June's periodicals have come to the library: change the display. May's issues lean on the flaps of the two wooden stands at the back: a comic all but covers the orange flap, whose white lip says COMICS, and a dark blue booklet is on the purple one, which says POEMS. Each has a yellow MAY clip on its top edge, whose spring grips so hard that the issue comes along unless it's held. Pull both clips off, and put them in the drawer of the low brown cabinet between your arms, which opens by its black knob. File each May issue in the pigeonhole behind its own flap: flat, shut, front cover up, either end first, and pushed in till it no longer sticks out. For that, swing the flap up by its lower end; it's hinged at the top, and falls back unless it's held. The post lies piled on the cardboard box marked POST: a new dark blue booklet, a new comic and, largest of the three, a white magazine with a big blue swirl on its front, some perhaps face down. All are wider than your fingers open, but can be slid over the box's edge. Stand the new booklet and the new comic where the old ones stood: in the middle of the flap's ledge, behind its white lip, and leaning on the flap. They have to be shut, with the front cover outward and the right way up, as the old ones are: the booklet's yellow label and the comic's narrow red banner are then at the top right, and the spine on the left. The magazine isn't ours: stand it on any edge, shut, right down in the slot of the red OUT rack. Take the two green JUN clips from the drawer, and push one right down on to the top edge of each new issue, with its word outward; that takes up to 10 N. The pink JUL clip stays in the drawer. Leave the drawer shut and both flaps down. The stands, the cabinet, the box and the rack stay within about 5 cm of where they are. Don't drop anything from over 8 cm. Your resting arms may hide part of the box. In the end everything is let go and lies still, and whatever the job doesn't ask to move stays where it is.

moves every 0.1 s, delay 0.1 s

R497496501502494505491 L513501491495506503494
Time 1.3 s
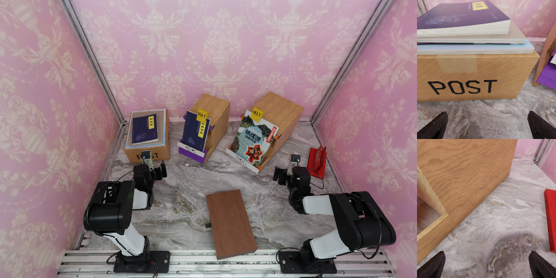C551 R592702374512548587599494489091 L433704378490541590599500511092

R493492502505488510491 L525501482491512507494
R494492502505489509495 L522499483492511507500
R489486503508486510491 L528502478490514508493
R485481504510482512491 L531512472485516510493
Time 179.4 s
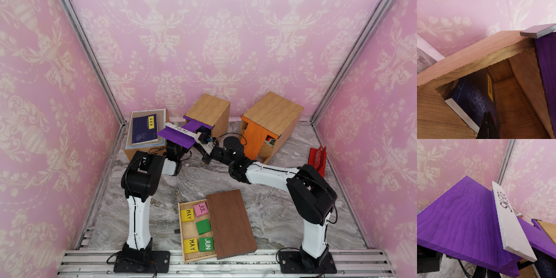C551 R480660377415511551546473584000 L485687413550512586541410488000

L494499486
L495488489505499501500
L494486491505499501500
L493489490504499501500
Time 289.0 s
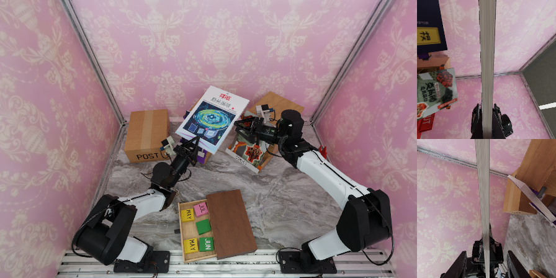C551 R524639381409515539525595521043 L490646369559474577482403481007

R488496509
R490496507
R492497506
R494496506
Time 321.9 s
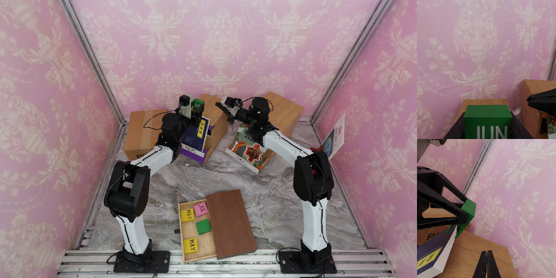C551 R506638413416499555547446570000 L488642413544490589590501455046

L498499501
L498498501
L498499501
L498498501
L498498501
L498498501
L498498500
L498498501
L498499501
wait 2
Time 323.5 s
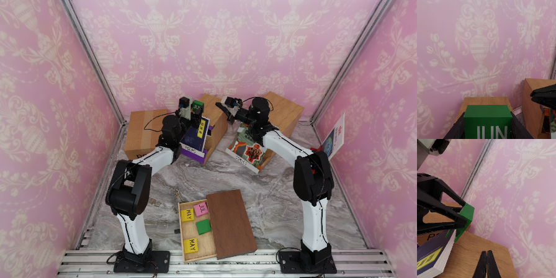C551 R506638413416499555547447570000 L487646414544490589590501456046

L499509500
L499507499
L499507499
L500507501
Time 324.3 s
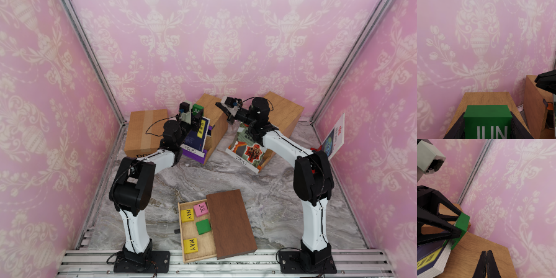C551 R506638413416499555547447570000 L487650415543488589590501456046

L504509507485499507490
L504509505480500510490
L504512503475500513490
L504516500473500514490
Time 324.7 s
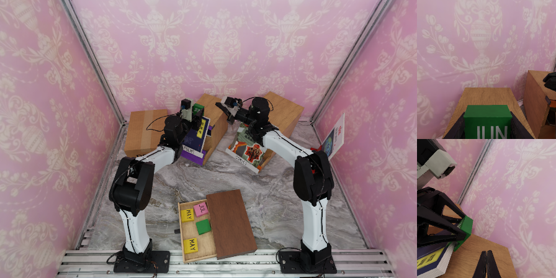C551 R506638413416499555547447570000 L488652417543502590590500457046

L503518498472500515490
L501518496479500512490
L500516494485500509490
L500515492491500507490
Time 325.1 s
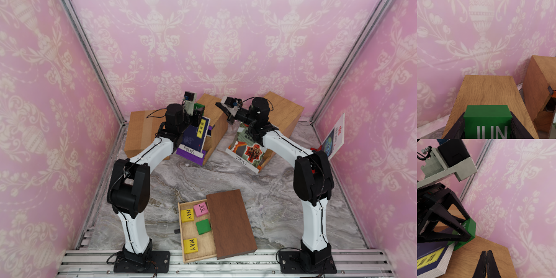C551 R506638413416499555547447570000 L488653418542521588590500457046

L501513493493501505490
L500513493493501505490
L500513494493500504490
L501513493493501504490
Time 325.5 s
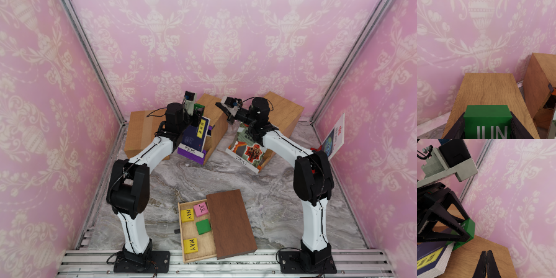C551 R506638413416499555547447570000 L488653418542522588590500457046

L501512493493501504490
L501513494493501504490
L502513493493501504490
L502513493493501504490
L502513493493501504490
L501512494493501504490
L501513494493501504490
L501513494493501504490
L502513493494501504490
L502513493494501504490
L502513493494501504490
L501513494494501504490
L501512494494501504490
L500513494494500504490
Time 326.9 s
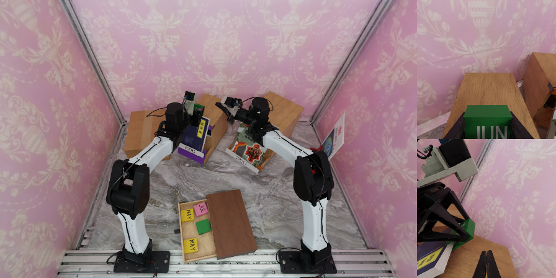C551 R506638413416499555547447570000 L488653418542522588590501457046

L501513494494500504490
L500512495494500503490
L500513495494500503490
L500513495494500503490
L500513495494500503490
L500513495494500503490
L500513495494500503490
L500513495494500503490
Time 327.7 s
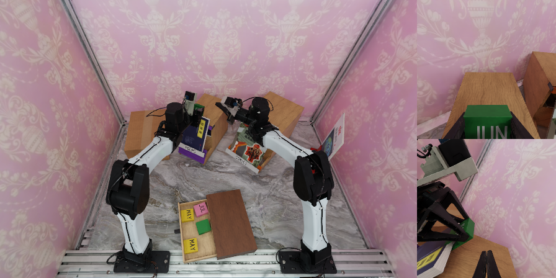C551 R506638413416499555547447570000 L488653418542523588590501457046

L500512496494500503490
L500513497494500502490
L501513497494500502490
L501513497495500502490
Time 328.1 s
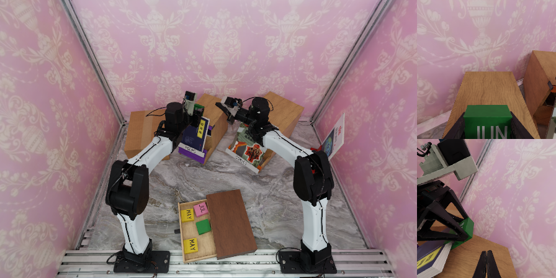C551 R506638413416499555547447570000 L487653417541524588590502457046

L501513497495500502490
R488501505 L501513497495500502490
R477502511 L501513497495500502490
R467504516 L501513497495500502490
R465509518 L501513497495500501490
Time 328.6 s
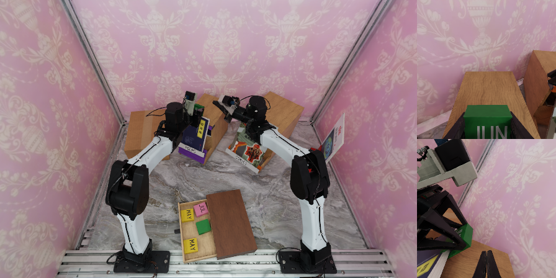C551 R499636415415496552546445570000 L487653417541524588590502457046

R470511518498502499500 L501512498495501501490
R476510519497503498500 L501512498495501501490
R486512513497504498500 L501512498495501501490
R493514508498504498500 L501511498495501501490
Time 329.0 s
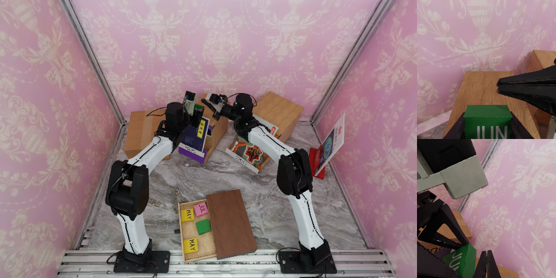C551 R489638419414496552545446571000 L487653417541524588590503457046

R498517503498503498500 L501511498496501501490
R500519501499503498500 L501511498496501501490
R500523500499503498500 L500522495493501501490
R500522499 L499533493490501502490
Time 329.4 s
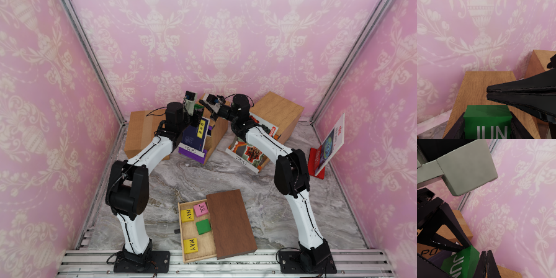C551 R488640419415497553546446570000 L487653417541524588590503458046

R499517498 L498544490487501503490
R499517498497501497500 L498553489485501504490
R498517498496500497500 L498553490484501504490
R497514497496500497500 L499554491484501504490
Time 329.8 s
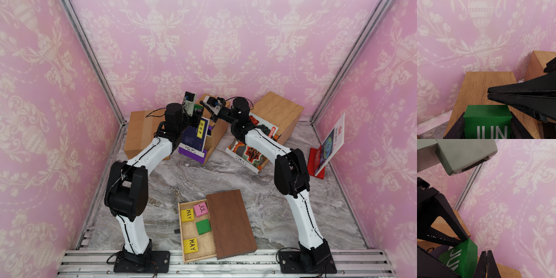C551 R489642420416495554548445569000 L487652416540523589591503458046

R495522495494499496500 L500554492483501504490
R493531493492498495500 L500555492483501504490
R491539491490497494500 L500555493483501504490
R489546489489496493500 L500555493483501504490
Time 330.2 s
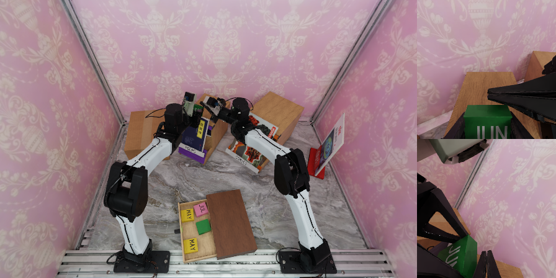C551 R489644420417496556548446569000 L487652416540522589591503458046

R486551486487495492500 L500555493483501504490
R485556485486494491500 L500553493483501504490
R486545486488494493500 L501543495487502503490
R487540487490494494500 L501537496488502502490
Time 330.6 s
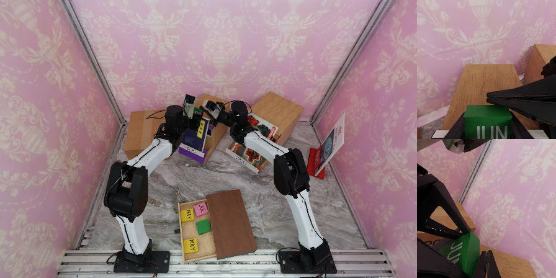C551 R488649420417500555547448571000 L486656415540527588591503458046

R487540487490494494500 L501537496488501502490
R487539487490494494500 L500538496488501502490
R487539487490494494500 L500537496488501502490
R487539487490494494500 L500538496488501502490
R487539487490494494500 L500538496488501502490
R487540487490494494500 L500537496488501502490
R491524490493496495500 L500537496488501502490
R494510493496497497500 L500537496488501502490
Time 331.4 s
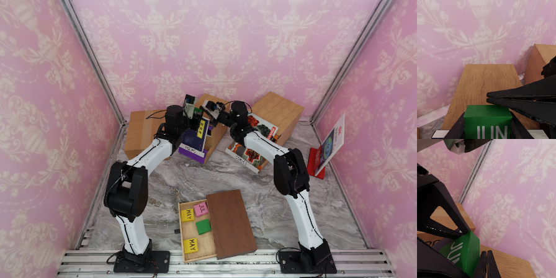C551 R488649420417500555547447571000 L486656415540527588591503458046

R497496496499498499500 L500537496488501502490
R499486499500499499500 L500537496488501502490
R501477502501499500500 L500537496488501502490
R503470503503499501500 L500537496488501502490
R504470503505500502500 L500537496488501502490
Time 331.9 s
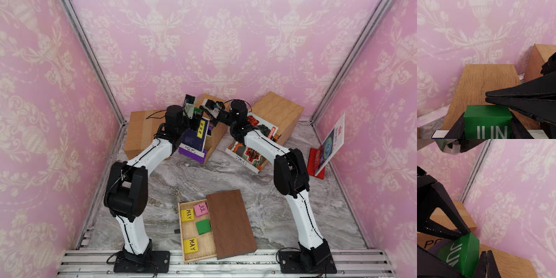C551 R488648420416503555546449573000 L486656415540527588591503458046

R506467503506500502500 L500537496488501502490
R507471506505501502500 L500538496488501502490
R509473508504501501500 L500537496488501502490
R510479509503502501500 L500537496488501502490
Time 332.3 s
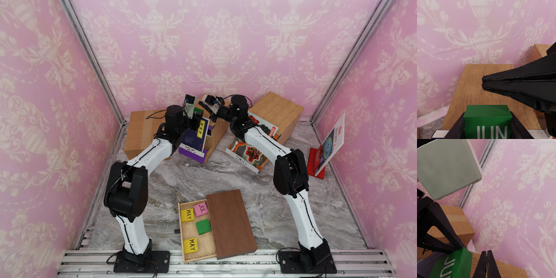C551 R487640420415499553545447572000 L486656415540527588591503458046

R510485510 L500538496488501502490
R509489510 L500537496488501502490
R510487510 L500537496488501502490
R511486510502503500500 L500538496488501502490
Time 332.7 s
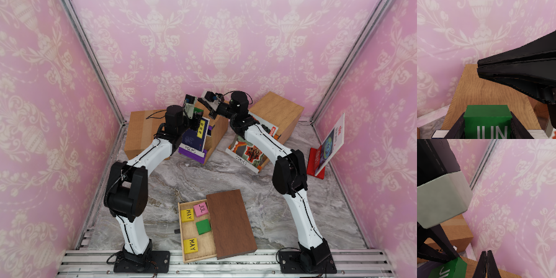C551 R486638420415500552544448573000 L486656415540527588591503458046

R512486509502503500500 L500537496488501502490
R512488509503503501500 L500537496488501502490
R512492509503503501500 L500538496488501502490
R512493509503503501500 L500537496488501502490
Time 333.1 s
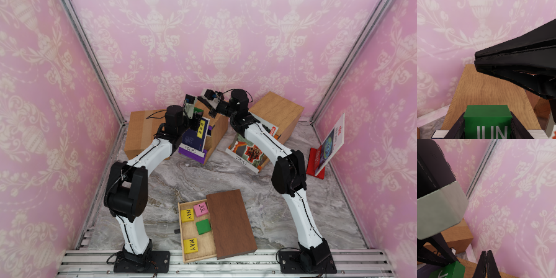C551 R486636420414500551544448573000 L486656415540527588591503458046

R512492509503503501500 L500537496488501502490
R513492510503503501500 L500538496488501502490
R513491510503504501500 L500538496488501502490
R513491510503504501500 L500537496488501502490
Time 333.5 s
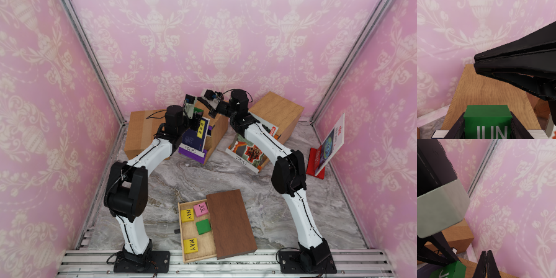C551 R486637420414501551543448574000 L486656415540527588591503458046

R513490509503504501500 L500538496488501502490
R513489509503504501500 L500537496488501502490
R513489509503504501500 L500537496488501502490
R513489509503504501500 L500537496489501502490
R513488509504504501500 L500538496488501502490
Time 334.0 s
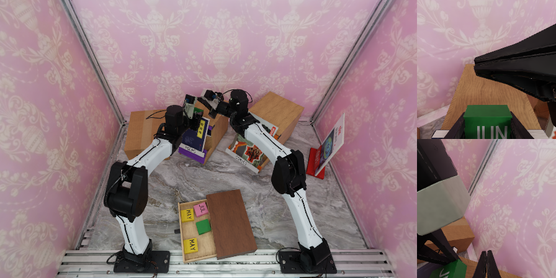C551 R486637420414501551543448574000 L486656415540527588591503458046

R513488509504504501500 L500537496488501502490
R511489508504503501500 L500537496488501502490
R509489506504503501500 L500537496488501502490
R508490505504502501500 L500537496488501502490
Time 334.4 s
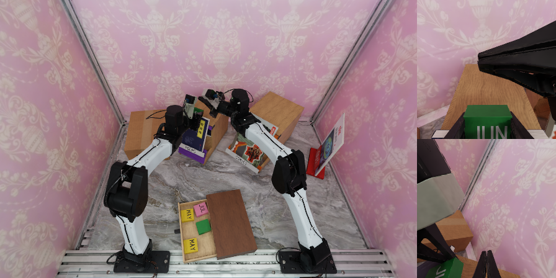C551 R487636421414501552544448573000 L486656415540527588591503458046

R508491506503502501500 L500537496488501502490
R508491506503502501500 L500537496488501502490
R508491506503503501500 L500538496488501503490
R508493506503503501500 L500538496488501503490
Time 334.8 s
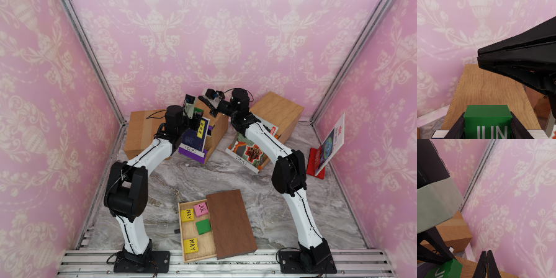C551 R487636421414500552544448573000 L486656415540527588591503458046

R508494506503503501500 L500537496488501502490
R508494505503502501500 L500538496488501502490
R508494505503502501500 L500537496488501502490
R508494505503502501500 L500537496488501502490
R514494502503503500500 L500522498492501502490
R519495499503503500500 L500507499496500501490
R523494495502502500500 L500492500500500500490
R529478487505502502500 L501493500500500500526
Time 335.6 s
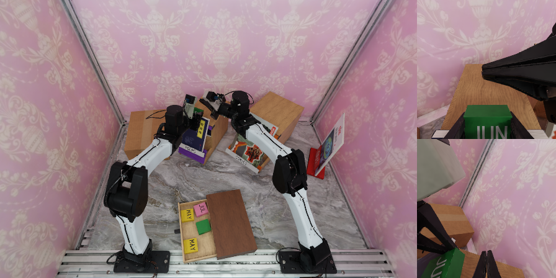C551 R490645423415506553544451575000 L486656415540528587591503458046

R532460481509501504500 L501494500500501500526
R525452482511501505500 L495489487500501499523
R516452488512500505500 L487478477503500499500
R508462492510500504500 L486476474503500498500
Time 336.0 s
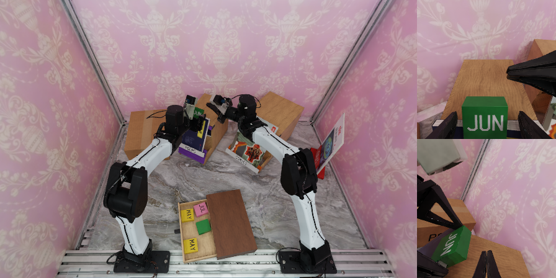C551 R496641419416504554545450574000 L486658411540533586590503457070

R505474493507500503500 L489476469503502500500
R505477494505500502500 L491466469506503500500
R505478494505500502500 L492460467509504501500
R505477495505500502500 L497460465509507502496
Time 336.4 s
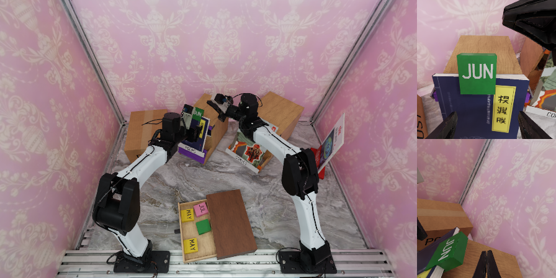C551 R496640419415502553545449573000 L482664398538546580590502456070

R506477495505501502500 L502468465508509504500
R506477495505501502500 L506477464505510505500
R506477495505501502500 L506478476506508503500
R506477495505501502500 L510480476506509504500
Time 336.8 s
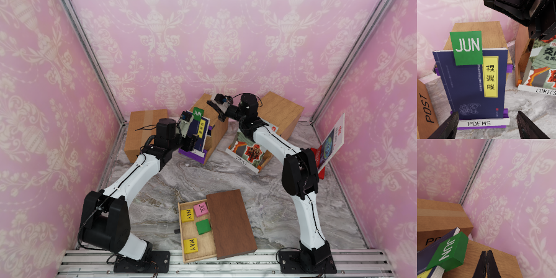C551 R496640419415502553545449573000 L480665386538554575587506451067

R506477495505501502500 L512482474505510504500
R506477495505501502500 L512485468504511506500
R505478495505501502500 L510479479507509503500
R505481497504501501500 L509481480506509503495
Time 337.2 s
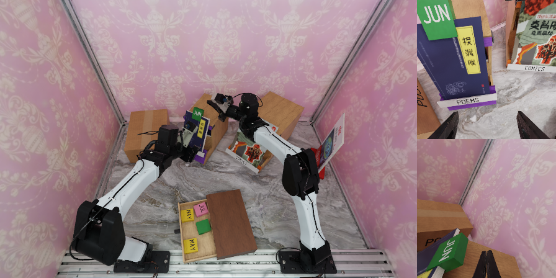C551 R497638418415501553545448572000 L482670374539564566582509443067

R503488499 L509485478505509503495
R502497500 L511490472503510505500
R502500501 L510484482506508502500
R502500501 L509485484506507503500
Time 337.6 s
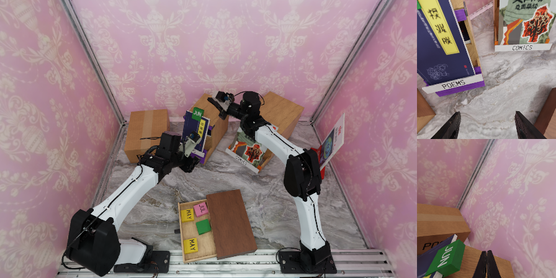C551 R497635417415499553546447571000 L483675363539573557575511435063

R502500501 L509488482505507503500
R502500501 L511493475503509504500
L509487486506507501500
L508488487505507502495
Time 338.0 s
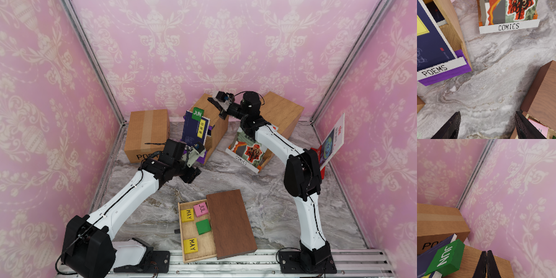C551 R497635417416499554546447571000 L484680352536580547568512428063

L509491485505507503495
L512495477503509504500
L510490487505506501500
L509491488504506500500
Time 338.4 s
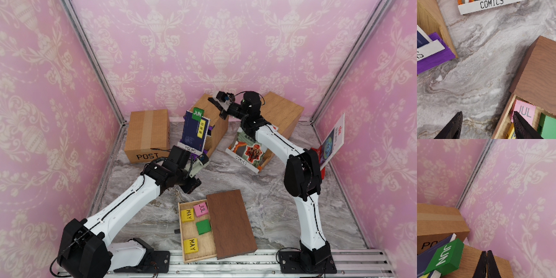C551 R498635417416499554546446571000 L484685341532587538561512421058

L510493486504507501500
L512498479502509502500
L512500476501509503500
L511501476500509503500
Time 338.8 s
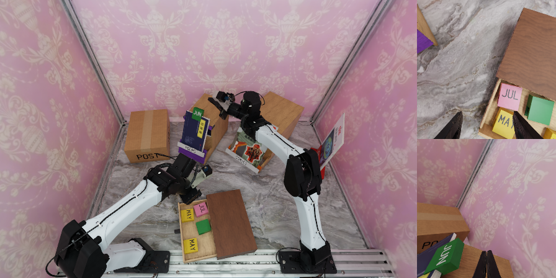C551 R498635417416499554546446571000 L484690331526592528552511415058

L512502476500508503500
L512503476499508502500
L512504476499507502500
L512503479499506501500
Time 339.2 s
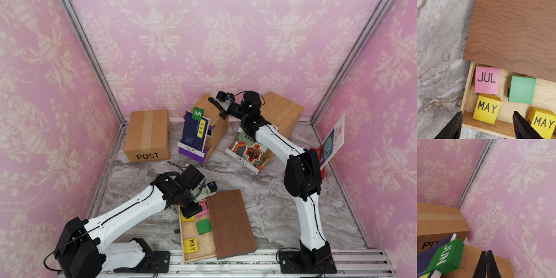C551 R498635417416499554546446571000 L484695318517597517539509408058

L513499489501503498500
L514498494501501497500
L515498496501501496500
L516498496501501496500
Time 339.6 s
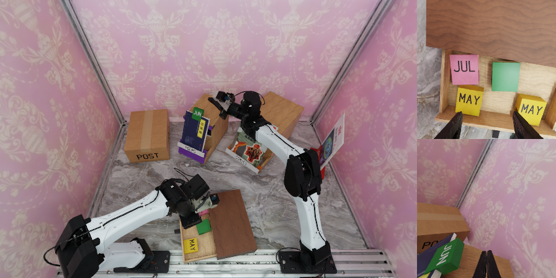C551 R498635417416499554546446571000 L483698311511599510533506406058

L516499497501501496500
L517498500502500495500
L518497502502499494500
L518497503502499494500
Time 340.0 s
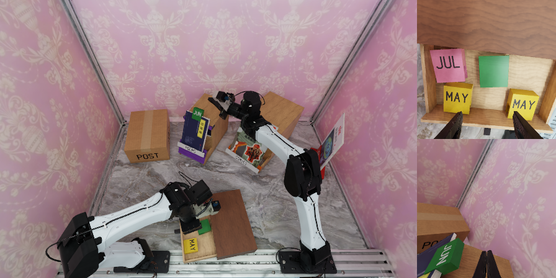C551 R498635417416499554546446571000 L482700306507600506529504404058

L518497503502499494500
L518497503502499494500
L518497503503499493500
L519495506503499492500
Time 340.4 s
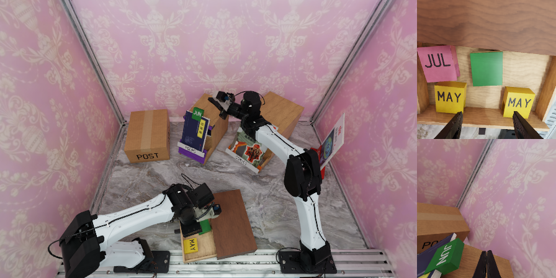C551 R498635417416499554546446571000 L482701304504600504528503404058

L519494508504498492500
L520493510504498491500
L520492511504498491500
L520492511504498491500
L520492511504498491500
L520492511504498491500
L520492511504498491500
L521492512504498490500
L521492512505498490500
